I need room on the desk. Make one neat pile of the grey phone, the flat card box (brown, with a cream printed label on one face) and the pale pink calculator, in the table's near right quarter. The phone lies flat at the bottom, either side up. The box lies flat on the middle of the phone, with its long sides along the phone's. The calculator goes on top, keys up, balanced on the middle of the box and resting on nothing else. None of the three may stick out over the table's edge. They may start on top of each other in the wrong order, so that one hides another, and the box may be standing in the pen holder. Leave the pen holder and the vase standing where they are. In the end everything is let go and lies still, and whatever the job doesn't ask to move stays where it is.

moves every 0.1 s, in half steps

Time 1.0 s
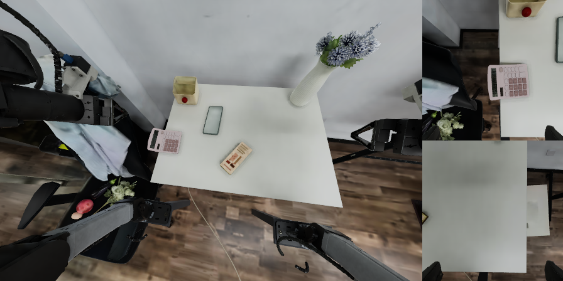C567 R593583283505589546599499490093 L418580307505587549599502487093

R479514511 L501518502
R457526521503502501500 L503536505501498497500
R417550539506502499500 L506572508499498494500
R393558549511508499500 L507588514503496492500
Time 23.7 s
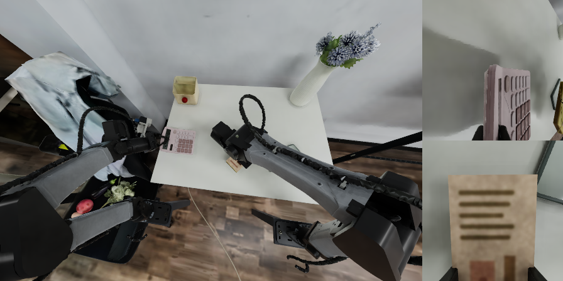C567 R527640289527594520564497424057 L440636309568559543568427494015

R620474471502542499490 L531432490496498497490
R618478472504544500490 L545446488496496497490
R612478477507544501490 L553452493499492498490
R594480485508536503490 L561462495501490497490
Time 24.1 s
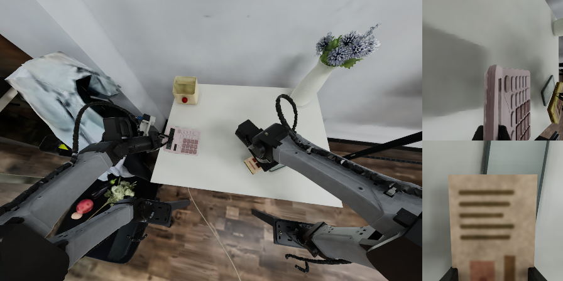C567 R547640285533594511546494411057 L448630306568561541568427495015

R578484493510528502490 L564476498503486496490
R554488503510516502490 L565484500503484496490
R537492510510508502490 L566480506504482495490
R522490516510502502490 L566472513509480495490
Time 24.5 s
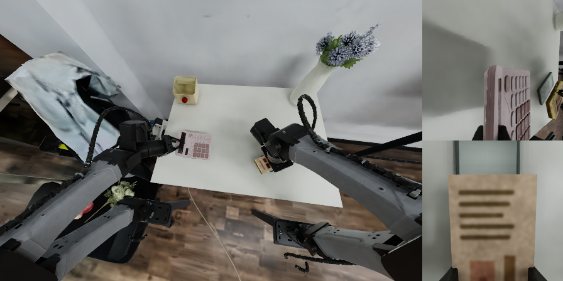C567 R556642284534594507536494407057 L461632302567563539568427499015

R515488515510500502490 L566468518512478496490
R509484513510498502490 L566466518513478495490
R507482510510498502490 L567464519512476494490
R507482510509498500490 L565464520512476494490
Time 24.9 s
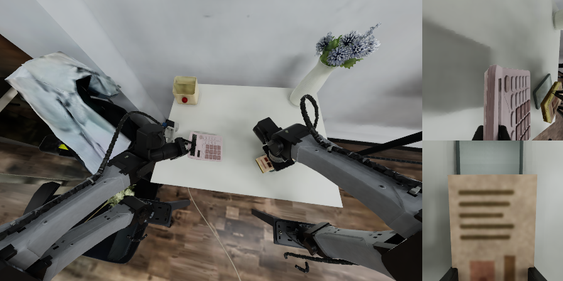C567 R558643285533594508536495407057 L473631299565564541569428502015

R506482508509498500490 L567468521512476494490
R506480508509500500490 L568470523511476492490
R505480506509500500490 L572464525513476491490
R505478506509500500490 L574452529515476490490
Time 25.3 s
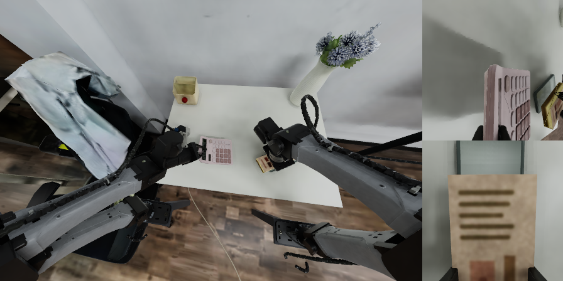C567 R558643285533594508536495407057 L484635295561567542571430506015

R503478505509500500490 L578442533518478486490
R503478505509500500490 L570436535518480484490
R503478505509500500490 L561440534517482484490
R503478505509500500490 L544444533515484485490
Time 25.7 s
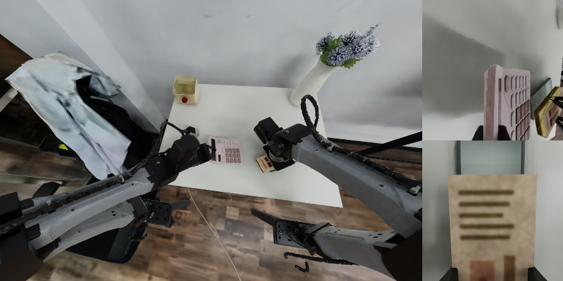C567 R558643285533594508536495407057 L493634294559566546571430508015

R503478505509500500490 L536444533515486485490
R505478504509500500490 L528446533515488485490
R505480504507500501490 L526448532515490485490
R504488503 L526448529513492486490
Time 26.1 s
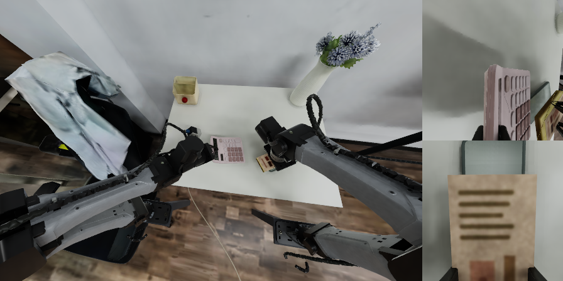C567 R558641285532594511536499407057 L494634295558566548571430510015

R504494503 L528448528513494486490
R504494503 L526446527513494486490
R504494503 L523448526514496488490
R504494503 L520450526514496488490
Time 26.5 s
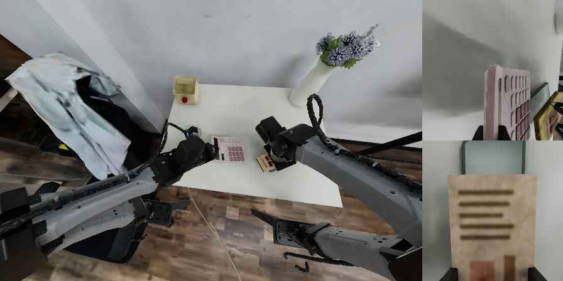C567 R558641285532594511536499407057 L495634295558566548571430510015

R504494503 L520450526514496488490
R504494503 L520450526514496488490
R504494503 L520450526514496488490
R503494501 L520450526514496488490
R503496501 L520450526514496488490
R503496501 L518454522512496489490
R500496500 L512468514509498491490
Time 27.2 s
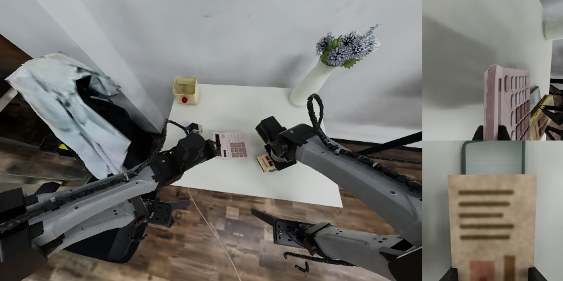C567 R559641286532594511536499407057 L498629298560561552568427508015

L505484506504498495490
R500496500 L501494502
L501494502
L501494502
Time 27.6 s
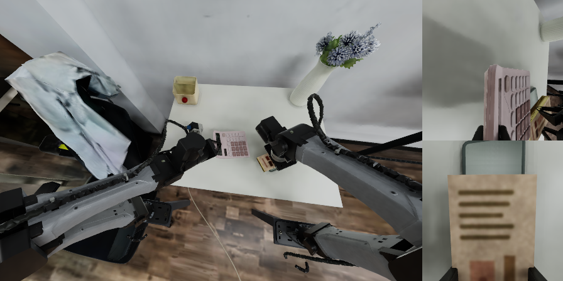C567 R559641286532594511536499407057 L498628298560560553567426507015

L500496500
L500494500
L500496500
L500496500
L500494500
L501494502
L500496500
R509504504 L500496500
R517510507 L500496500
R535520515 L500496500
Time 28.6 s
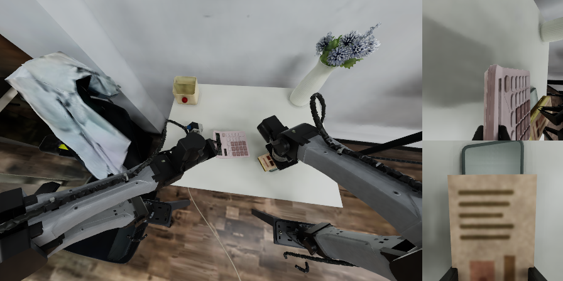C567 R560641286533594511536499407057 L498628298560560553567426507015

R549530520 L500496500
R547538521 L500496500
R536540522 L500496500
R519540519504494500490
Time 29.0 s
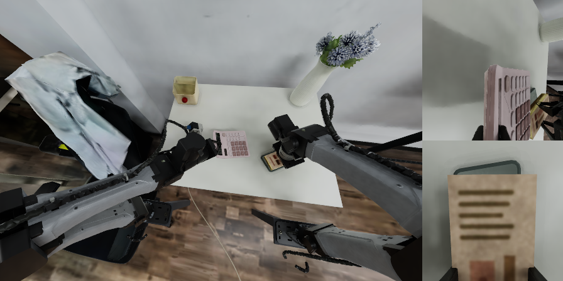C567 R568644288533594510534498406057 L498628299560560553567426507015

R509544518
R504540512
R504536512
R502530508
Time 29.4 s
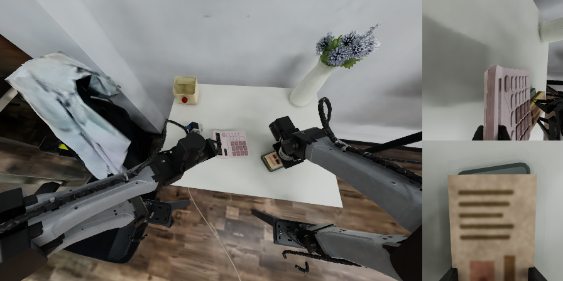C567 R569647289532594513536501407057 L498628299560560553567426508015

R503528505
R504528503
R503530501
R504528500
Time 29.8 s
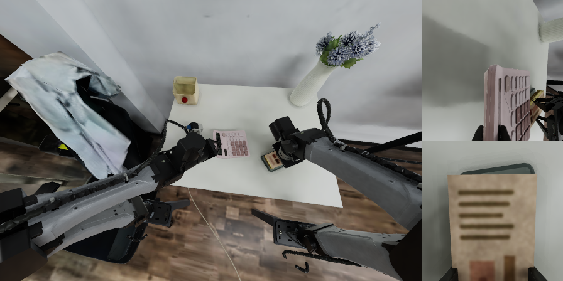C567 R569648290532594514536501407057 L498628299560560553567426507015

R503526501
R503522501
R502522499
R502522499
R502522499
R502522499
R502522499
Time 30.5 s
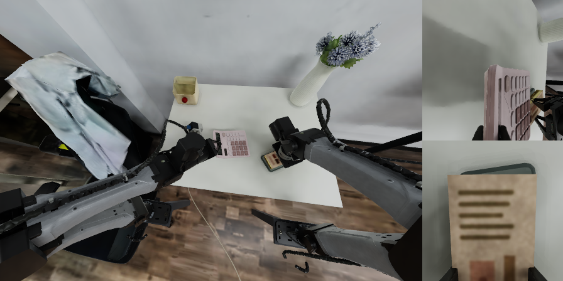C567 R569649290532594514536501407057 L498628299560559553567426507015

R502522499
R502520499
R502512499
R501504502
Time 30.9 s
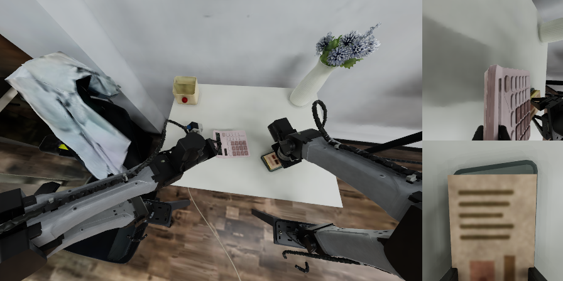C567 R569651290533594512536500407057 L498628299560559553567426507015

hold
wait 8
R500502500500502500532
R500500500500502500532
R500500500500502500528
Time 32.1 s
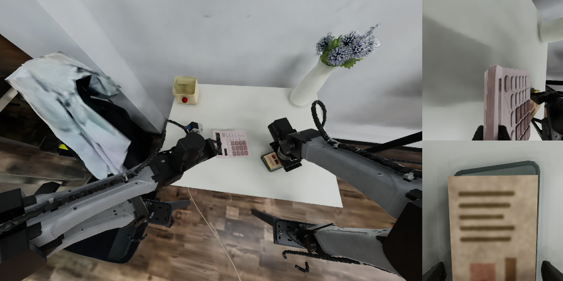C567 R569651290533594512536500407087 L498628299560559553567426507015

R499496498
R498490496
R497484495
R495468494
R489454492
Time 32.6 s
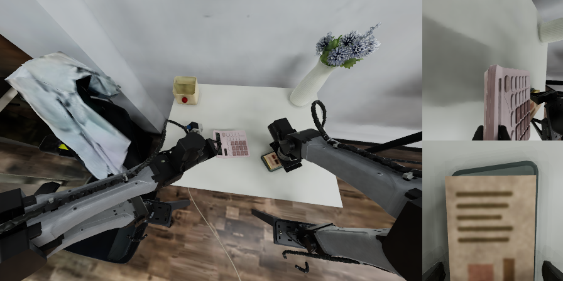C567 R570651289533594511536498407088 L498628299560559553567426507015

R485424492 L517500498500498500490
R483396493504498503500 L533502494500496500490
R519388485504490503500 L569502489500490500490
R559394476501482502500 L595504488499484498490
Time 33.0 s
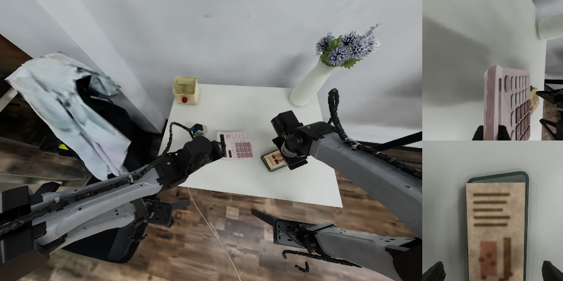C567 R570640290533593514537501407088 L505628296560559554567426507015

R603410464497474499500 L608504491499478498490
R626420465495466498500 L605506494499474498490
R626430465493456499500 L599506500500470500490
R621436468492450502500 L594512498499468503490
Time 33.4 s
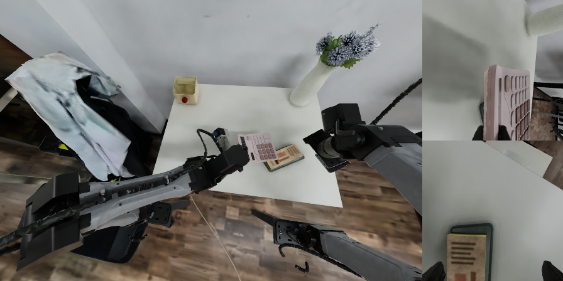C567 R594628285533593516542500409088 L525626292559557558563423511015

R611438476493446504500 L590520496497468506490
R603434485497444504500 L587526493496470509490
R574432499504450503500 L581532491497470511490
R550436505506456503500 L575536492498472513490
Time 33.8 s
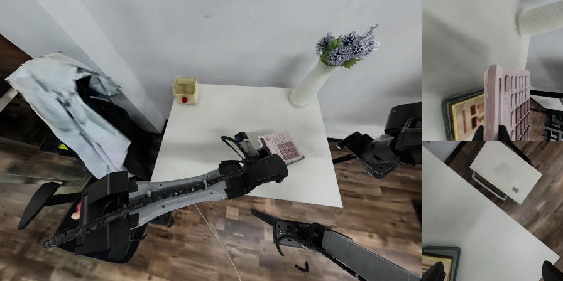C567 R614621280530594517555497417088 L544624290554555563559421518015

R523448510506466503500 L557542493498476514490
R510456511505474504500 L539548497497480515490
R501468511505482504500 L519550501498484517490
R498476510505488506500 L509552504499488516490
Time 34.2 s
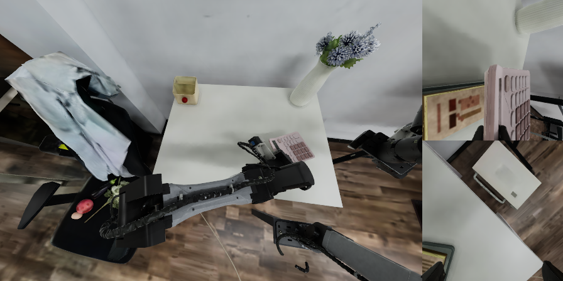C567 R618617280528594519563496422088 L555626288551556566557421523015

R494478510507490505500 L501548502499490516490
R495478512507492505500 L498546501501492515490
R494476514508494503500 L496540500501494515490
R494474514508494503500 L495538503500494513490
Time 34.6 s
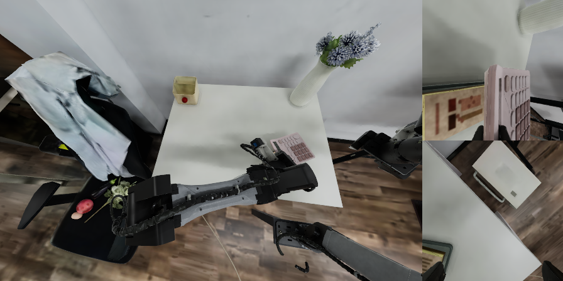C567 R619616280527594518564496423088 L556628288549557566558422524015

R493476513508494503500 L493536504500494513490
R493478513508494503500 L495536503500496513490
R493480513509496504500 L493538504500496513490
R493480513509496504500 L492538502500496513490
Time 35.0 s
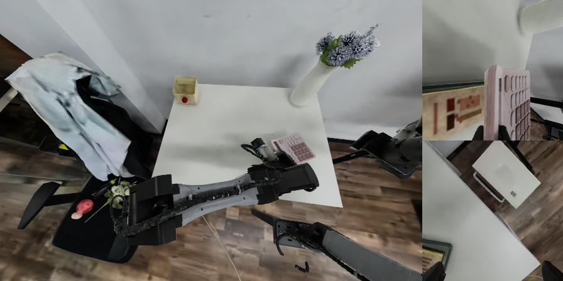C567 R619616279527594518564496424088 L557628288549557566558422524015

R492480515509496504500 L492538502500496513490
R492480515511496503500 L492536502500496513490
R490478516510496502500 L490536503500496513490
R490478516510496502500 L490534503500496513490
R492478515510496502500 L490536503500496513490
R492478515510496502500 L490534503502496512490
R492478515510496502500 L490534503502496512490
R492478515510496502500 L490534503502496512490
R492478515510496502500 L490536503500496513490
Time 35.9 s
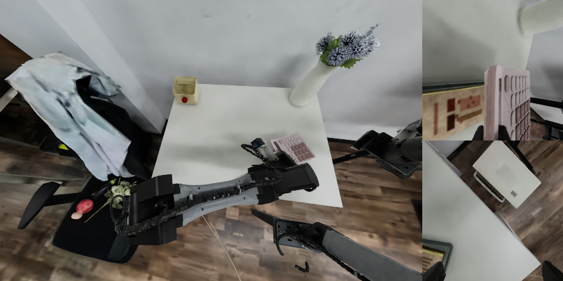C567 R619616280527594519564497424088 L557628288548557567558422524015

R491480514508496503500 L490536503500496513490
R491486509506496503500 L492532502500498513490
R493492504 L492524502501498511490
R494496501 L494518501502498508490
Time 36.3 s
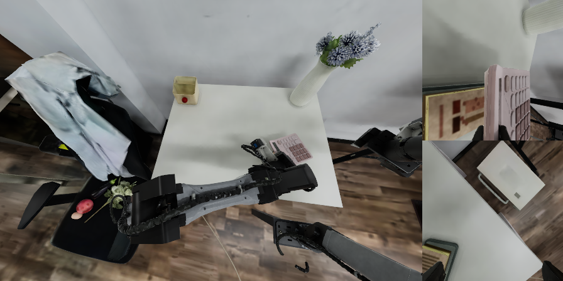C567 R618614281526594522565500424088 L556630288547558567559423525015

R496496500 L494518501502498508490
R496496500 L495518503502498508490
R497496499 L495518503502498508490
R497496499 L495518503502498508490
R497496499 L495518503502498508490
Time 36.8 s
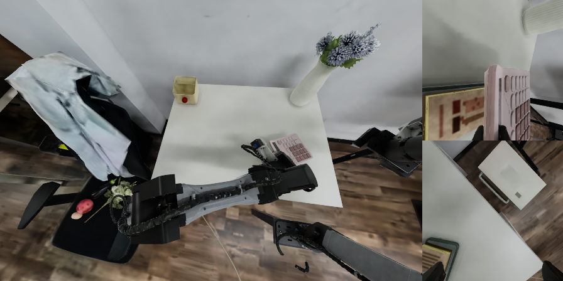C567 R618614281525594522566500425088 L556630288547558567559423525015

R498494501 L495518503502498508490
R497494499 L496518500502498508490
R499496498 L496514500501498506490
R500496500 L496508500
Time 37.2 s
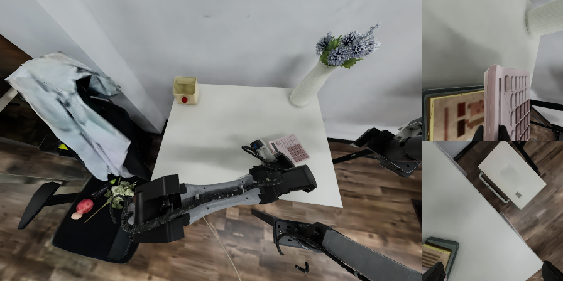C567 R618614281525594522566500425088 L556632288545558568561425525015

R500494500
R498494501
R498494501
R498494501 L507510496
R500494500 L516518492
R500494500 L519530490
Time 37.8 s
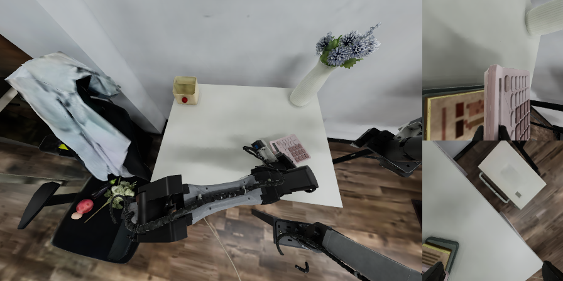C567 R618614281525594522566500425088 L557633288544558568561425524015

R500494500 L516542487
R500494500 L507540492
R500494500 L505532497
R500496500 L504518503
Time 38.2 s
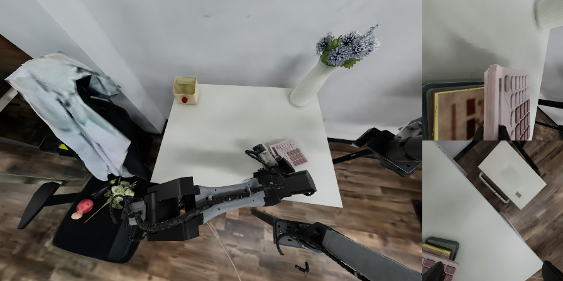C567 R618614281525594522566500425088 L559639286543560567563426524015

L504514503
L499516503
L496520502
L494522501
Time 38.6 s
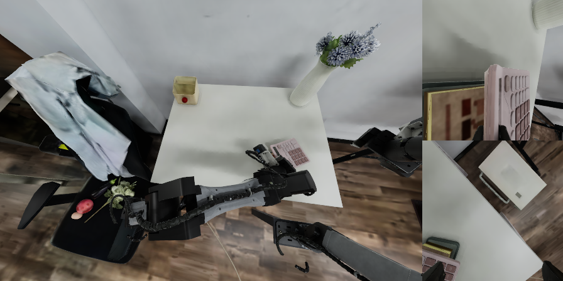C567 R618614281525594522566500425088 L560639286545558568562425524015

L494522501
L493522499
L491524500
L491522500
L491522500
L491522500
L491522500
L490522498
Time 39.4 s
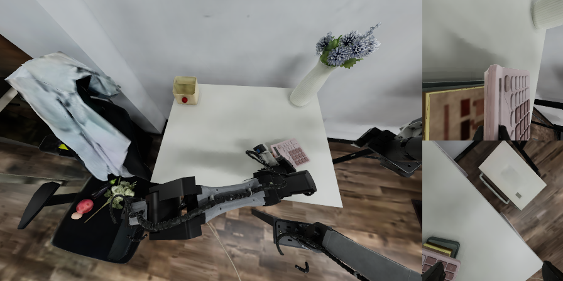C567 R618614281525594522566501425088 L560639286545558568561425524015

L491522500
L491518500
L494512501
L493510499
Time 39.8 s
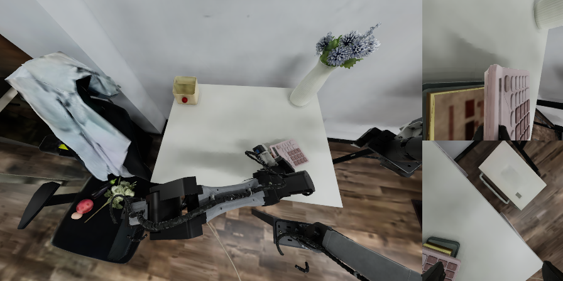C567 R618614281525594523566501425088 L559641286545558568562425524015

L494510501
L494510501
L496510500
L496510500
L494510501
L494510501
L494510501
L494510501
L493510499
L496508500
L496506500
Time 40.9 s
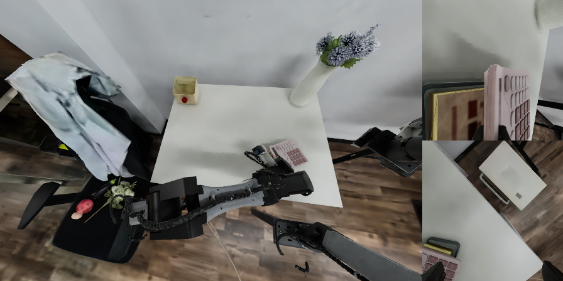C567 R618614281525594523566501425088 L559641286544558568561425524015

L497504499
L496504500
L496504500
L496504500
L497504499
L496504500
L497504499
L497504499
L497504499
L497502499499500503525
L497500499499500503525
L497500499499500503521
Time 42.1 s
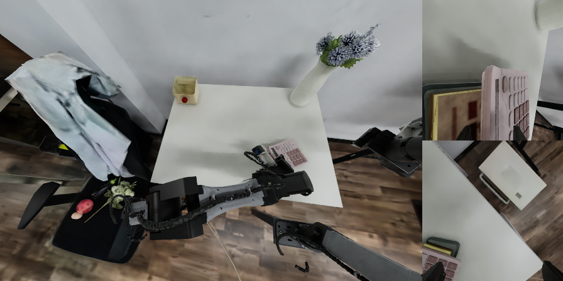C567 R618614281525594522566501425088 L559641286544558568561425525039

hold
L495498496
L493494490
L484480474
L474468459
